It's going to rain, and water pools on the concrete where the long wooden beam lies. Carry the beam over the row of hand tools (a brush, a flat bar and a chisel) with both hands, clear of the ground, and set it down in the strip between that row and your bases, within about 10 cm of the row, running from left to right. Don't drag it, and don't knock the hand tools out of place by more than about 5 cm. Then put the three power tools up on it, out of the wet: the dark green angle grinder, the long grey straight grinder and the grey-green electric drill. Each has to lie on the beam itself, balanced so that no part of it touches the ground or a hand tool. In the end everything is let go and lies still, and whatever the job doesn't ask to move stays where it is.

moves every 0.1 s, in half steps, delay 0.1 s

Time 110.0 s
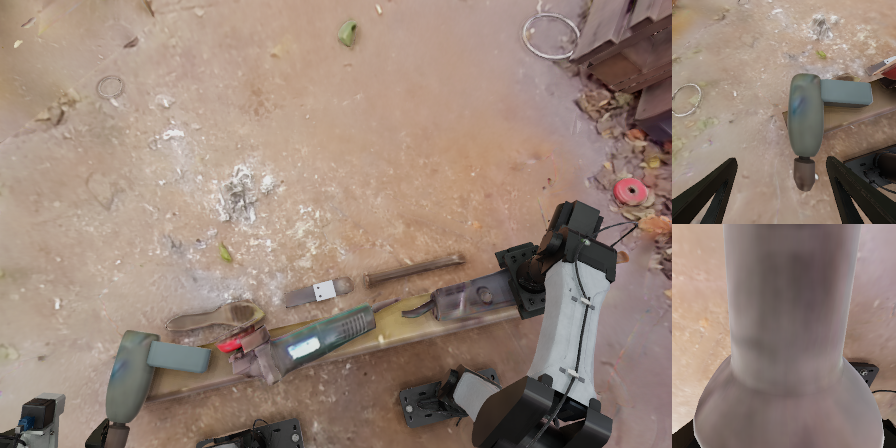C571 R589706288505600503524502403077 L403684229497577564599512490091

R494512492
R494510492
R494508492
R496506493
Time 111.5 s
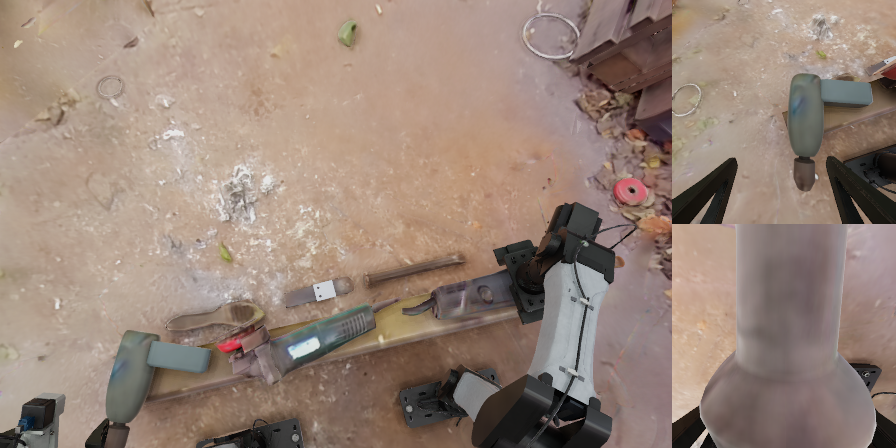C571 R589707288506600503523502403092 L403684229497577564599512490091

R501506502
R501506502
R501486502
R499464502500498500500
R498432501502498499500
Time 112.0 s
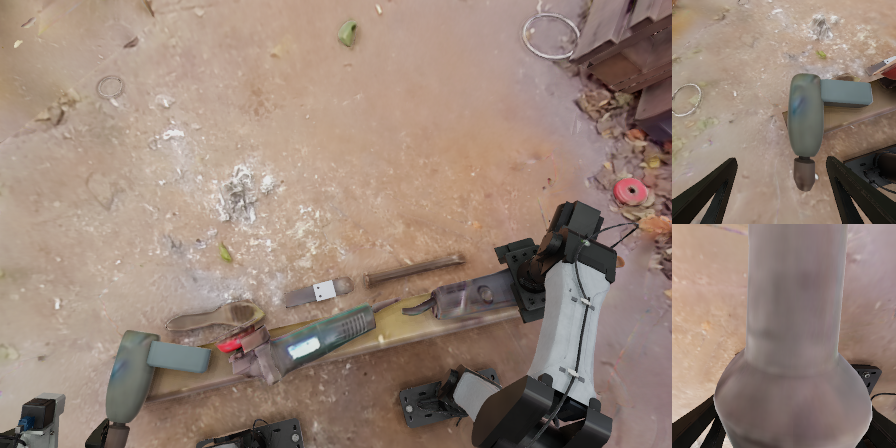C571 R589705288506600504523503403092 L403684229497577564599512490091

R497412497505500497500
R496398499507500496500
R496394501510500494500
R497400503517500490500
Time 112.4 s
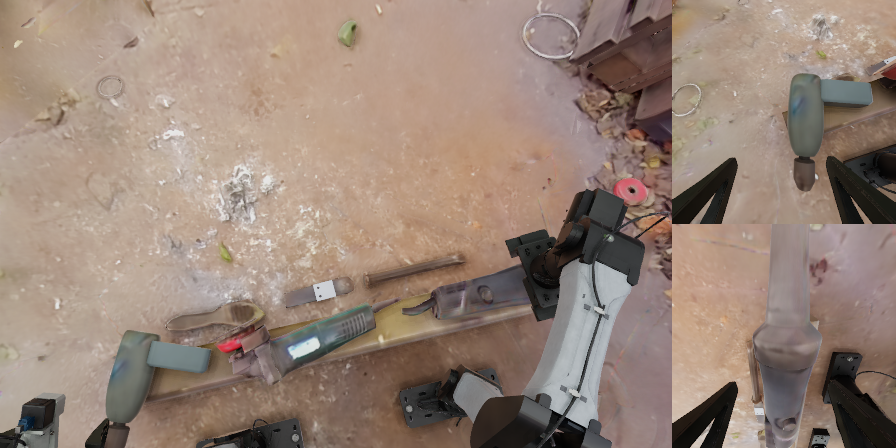C571 R589689288507600506523505403092 L403684229497577564599512490091

R497404503525500486500
R496422501524500488500
R496440499522500489500
R494472498510500494500
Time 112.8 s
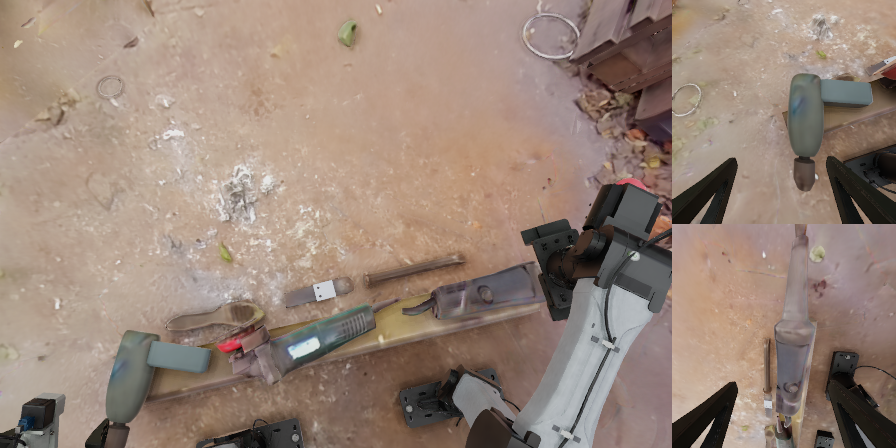C571 R589673288515597520524517404092 L403684229497577564599512490091

R495494496
R496504499
R496504499
R496504499
R496504499
R496504499
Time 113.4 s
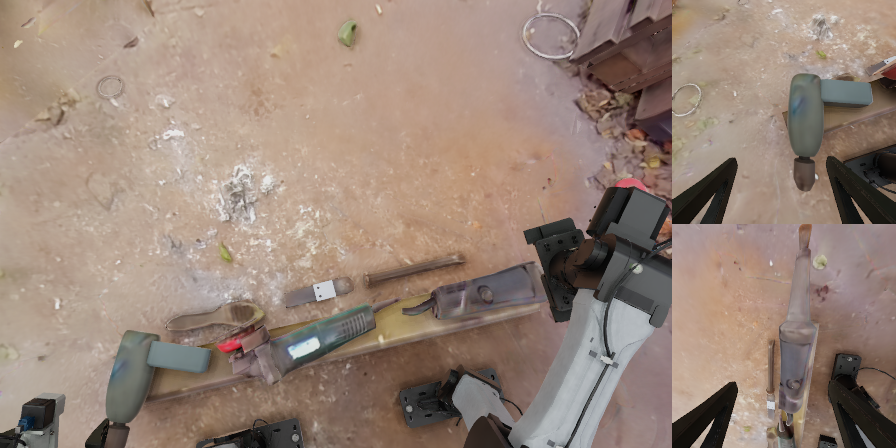C571 R589670288516596524525520405092 L403684229497577564599512490091

R499504498
hold
hold
hold
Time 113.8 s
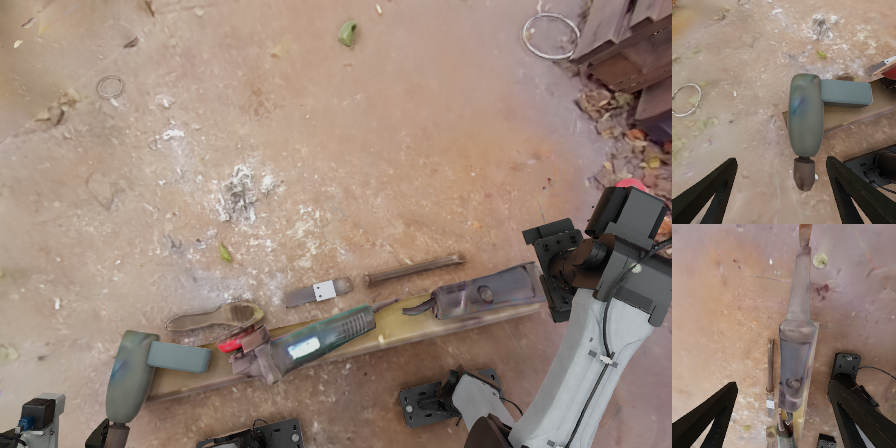C571 R588670288516596524525519405092 L403684229497577564599512490091

hold
hold
hold
hold
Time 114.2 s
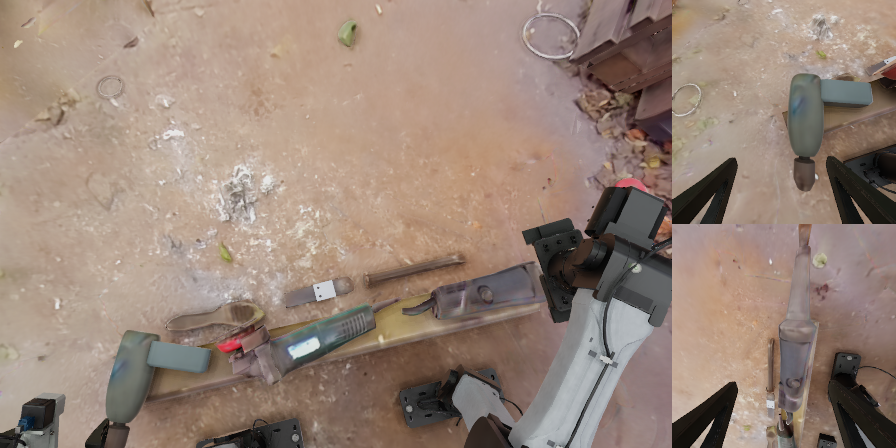C571 R588670288516596524525519405092 L403684229497577564599512490091

hold
hold
hold
hold
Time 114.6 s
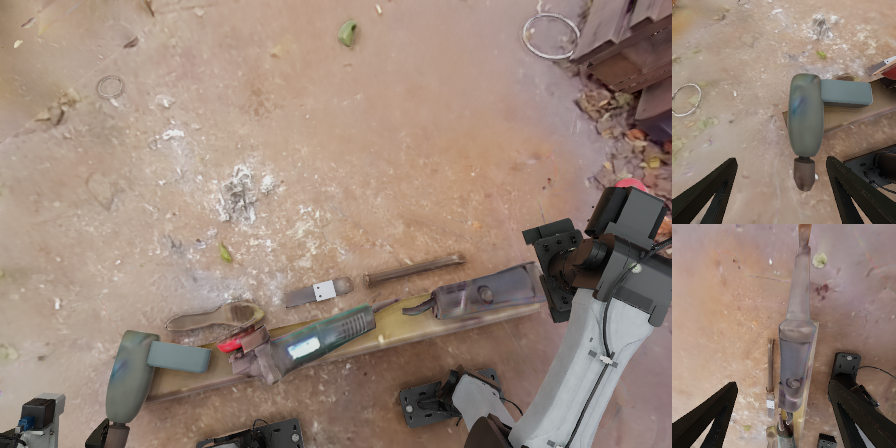C571 R588670288516596524525519405092 L403684229497577564599512490091

hold
hold
hold
hold
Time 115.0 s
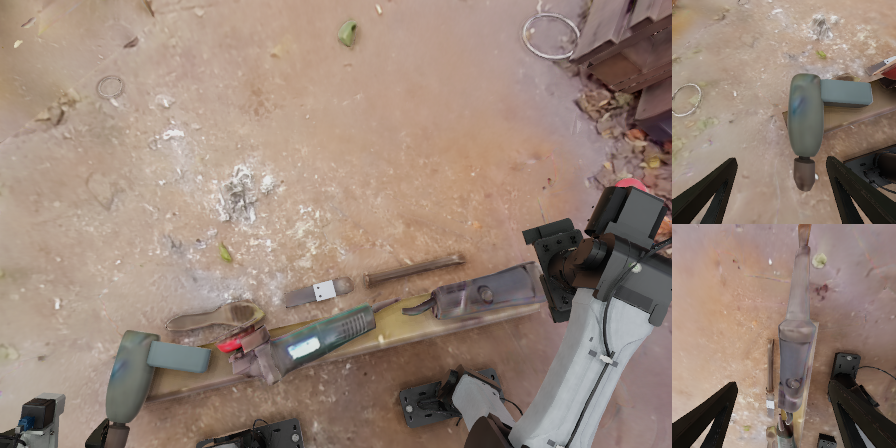C571 R588670288516596523525519405092 L403684229497577564599512490091

done
